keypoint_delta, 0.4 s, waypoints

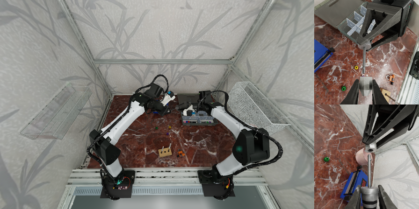R 138 547 417, -96 27 12, -16 -82 55, 24. L 71 530 378, 66 72 20, 52 -25 -82, 18. Camera 798, -1 77 63, 100 1 0

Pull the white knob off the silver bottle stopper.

R499496501496479511503518485 L493496495488506516506497485
